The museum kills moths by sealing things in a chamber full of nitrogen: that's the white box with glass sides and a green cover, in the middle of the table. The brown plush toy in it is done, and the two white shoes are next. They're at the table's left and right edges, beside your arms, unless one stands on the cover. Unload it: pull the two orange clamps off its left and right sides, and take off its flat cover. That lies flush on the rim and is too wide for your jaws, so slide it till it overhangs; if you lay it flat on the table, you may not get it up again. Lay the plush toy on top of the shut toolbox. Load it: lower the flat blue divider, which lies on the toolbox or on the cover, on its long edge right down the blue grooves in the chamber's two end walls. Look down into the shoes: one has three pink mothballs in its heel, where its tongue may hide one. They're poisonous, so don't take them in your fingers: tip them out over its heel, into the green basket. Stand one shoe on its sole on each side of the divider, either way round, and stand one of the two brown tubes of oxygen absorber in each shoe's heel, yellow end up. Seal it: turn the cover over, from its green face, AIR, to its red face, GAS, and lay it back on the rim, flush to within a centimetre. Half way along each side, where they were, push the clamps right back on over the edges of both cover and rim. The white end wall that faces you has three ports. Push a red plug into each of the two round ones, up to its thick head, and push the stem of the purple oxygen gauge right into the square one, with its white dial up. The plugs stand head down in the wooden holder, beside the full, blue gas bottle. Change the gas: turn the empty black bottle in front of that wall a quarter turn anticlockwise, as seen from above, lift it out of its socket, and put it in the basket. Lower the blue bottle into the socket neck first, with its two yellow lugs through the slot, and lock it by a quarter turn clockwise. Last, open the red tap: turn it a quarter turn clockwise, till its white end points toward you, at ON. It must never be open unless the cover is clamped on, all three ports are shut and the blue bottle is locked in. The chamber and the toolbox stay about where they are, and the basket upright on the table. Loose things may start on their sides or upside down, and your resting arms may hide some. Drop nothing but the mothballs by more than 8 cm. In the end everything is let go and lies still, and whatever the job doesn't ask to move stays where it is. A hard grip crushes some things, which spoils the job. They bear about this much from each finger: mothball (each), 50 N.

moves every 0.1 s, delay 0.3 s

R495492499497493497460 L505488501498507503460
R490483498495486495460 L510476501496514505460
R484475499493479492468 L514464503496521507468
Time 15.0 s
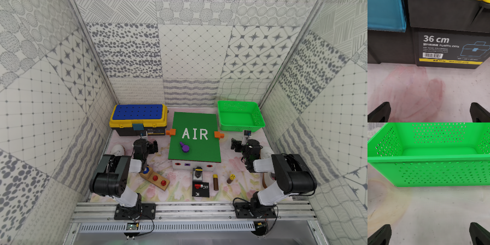C551 R594707382503542591600502496091 L445711378500550586600493505091

R483469501494476491488 L516459506496525508488
R481477499491475490494 L518470501493527510494
R480487493488474490500 L520481496490528511500
R480491491486473490500 L521486493489528510500
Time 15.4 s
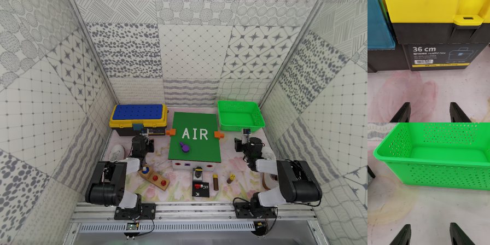C551 R591700382492545589599496511041 L448701380509551585600497491040

R480488491487473490500 L520483494490528510500
R480486490488473490500 L520481494492528509500
R480486489489473490500 L520482494492528509500
R480488488489473491500 L519487493491528509500
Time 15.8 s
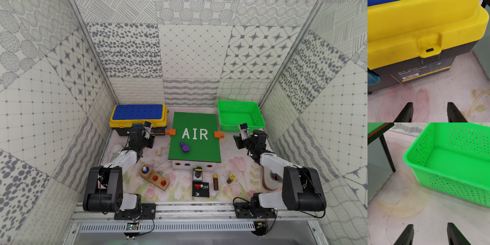C551 R587696382479554581594490531041 L452696381522559578595504470040

R481490487488473491500 L519491493490529509500
R481494487487473491500 L518492492490529509500
R481496486486473491500 L518491491490528509500
R480496485486472492500 L519491490490528508500
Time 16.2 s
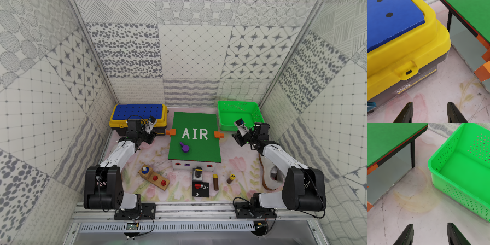C551 R581688382465564568581484557041 L458688382536566566582510444040

R479495484486472492500 L519492490490528508500
R477494482487471492500 L519493489490529508500
R476495480486471492500 L521494487490529507500
R478495480486472493500 L521495486490529507500
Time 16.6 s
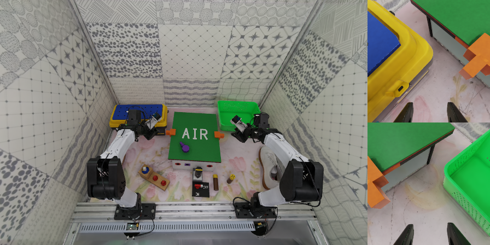C551 R578685382458574552564483575041 L461683383543574551566513426040

R479496479486472493500 L521495485489529507500
R480497478485473493500 L520497485489529507500
R480498478485473493500 L519498484489528507500
R486500479488480495500 L514501483490521504500
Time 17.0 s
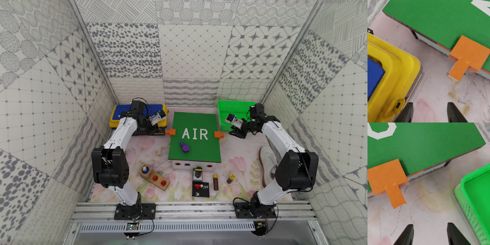C551 R572682381455582534542485590041 L466681384546581535544513411040

R489502479488481494500 L512502482490520504500
R491503479488483494500 L510503484490519504500
R490501484489483494500 L511502488491518504500
R493503485491487496500 L511505487491517505500
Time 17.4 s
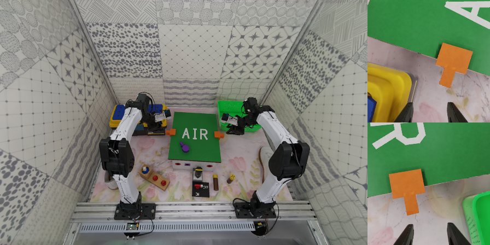C551 R568681379454587518521491597041 L470680384547586520523510403040

R497503484492492497500 L509507485491517505500
R500502485494496498500 L508508486491517506500
R499501489495497499500 L506507488492514505500
R499500491496497499500 L503506488493510503500
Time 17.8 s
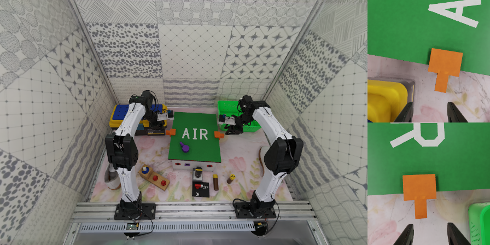C551 R565681378456590508509495600041 L473680384546588509507507400040

R498500491496498499500 L501504487494506502500
R498500493496498499500 L500502488495504501500
R498501495497499500500 L500502491495503501500
R500501498 L501501491495502501500
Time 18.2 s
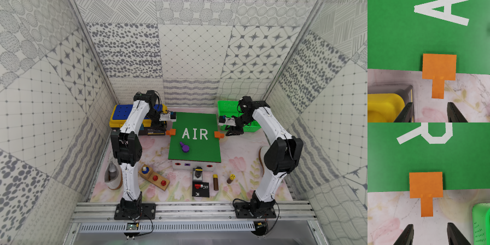C551 R566681376457590506507497600041 L475681384543590502497504400040

L501502493496502501500
L501502495497501500500
L501502497
hold
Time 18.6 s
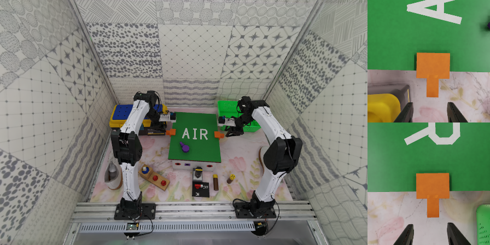C551 R565681375457590503506500600041 L475681382543591499495501400040

hold
hold
R498503505502501501500 L503505504501500499500
R495506508 L505510507502499499500
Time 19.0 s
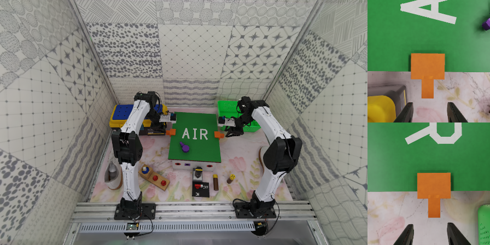C551 R565681375457590503506500600041 L475681381542591497494500400040

R493510510 L507514507
R491515508502501501500 L508518505
R490518505 L508516504
R490518502 L507513504
R491514502 L506510504502498499500
R492511501 L505508502
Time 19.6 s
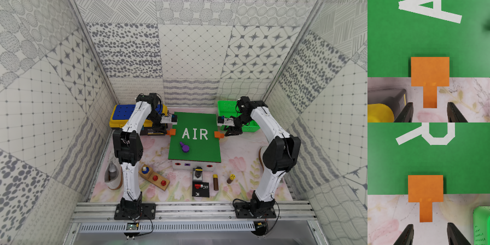C551 R564684378457590505505497600041 L477686382542591497493500400040

R493511499499501500500 L504506501
R494511497 L503504499501498500500
R494511496 L503501499
R495512495497501500500 L503500498501498500500
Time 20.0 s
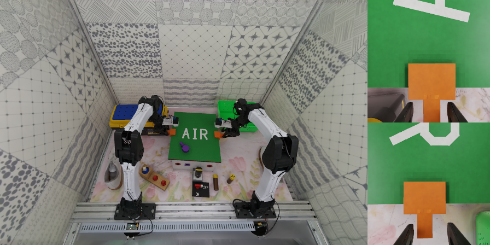C551 R562687378457590505505497600041 L478690382542591497493500400040

R496509496 L501499498
R497505498 L500496499
R498505498 L500495500
R498505498 L500495500
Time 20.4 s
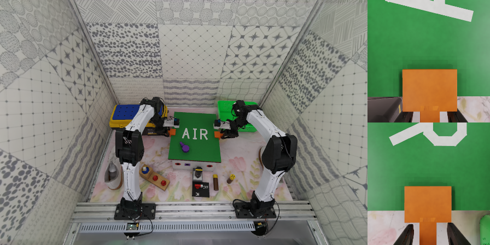C551 R561690377457590504504498600041 L479693381542591496493498400040

R497505498 L500495500
R498505498 L500495500
R498504498 L499495500
R499502499 L499494500
L499493500
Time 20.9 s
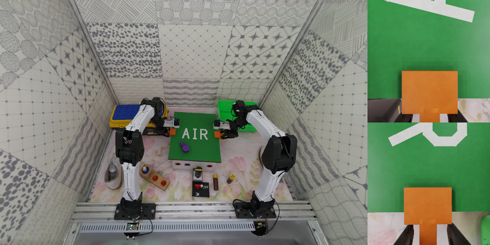C551 R560690377457590503505499600041 L479693381542591496494498400040

L500494500
L500497500
hold
hold
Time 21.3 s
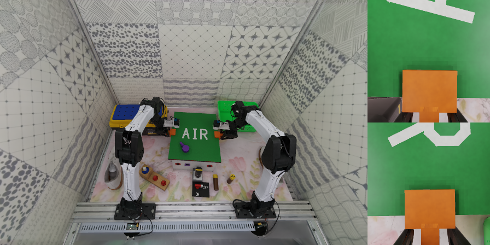C551 R560691377457590503506499600041 L479691381542591498495500400040

hold
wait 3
R500500500500500500460 L500501500499501500460
R500500500500500500460 L500501500499501500460
R500500500500500500482 L500501500499501500483
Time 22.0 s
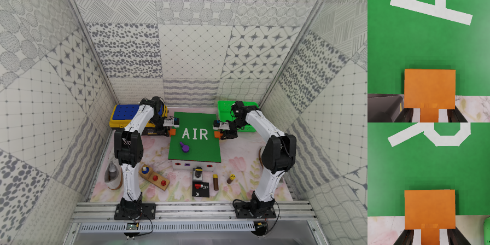C551 R560691377457590503506499600041 L479691381542591498495500400040

R500500500500500500485 L500501500499500500485
R501500500500500500485 L500501500499500500485
R501500500501500500485 L500501500499500500485
hold
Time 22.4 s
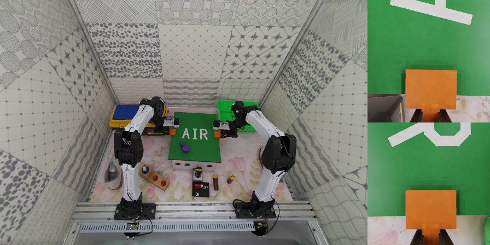C551 R560691377457590503506499600016 L479691381542591498495500400016

hold
hold
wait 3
R508502500500501497490 L492502501501499502490
R515504500499502494490 L484503503501498505490
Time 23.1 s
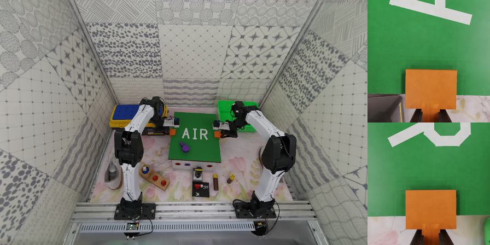C551 R560691377457590503506499600016 L479691381542591498495500400016

R521505499499503493490 L478505503501497507490
R527507498498503491490 L473506503501497509490
R528506497498503492490 L472505503501497508490
R530505497498502492490 L470504502501497507490
R531505497499502493490 L470504502500498506490
R531504497499501494490 L472504502500498505490
R530503497500500496490 L474502501501499503490
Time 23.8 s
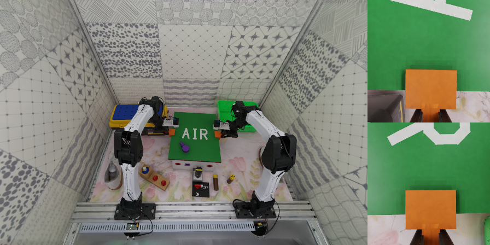C551 R561691377457590503506500600016 L477691382542591498495500400016

R530501496500500497490 L480501500501501500490
R537503489 L482501488
R541503482501498498490 L481502476
R540508478502497500490 L479502467
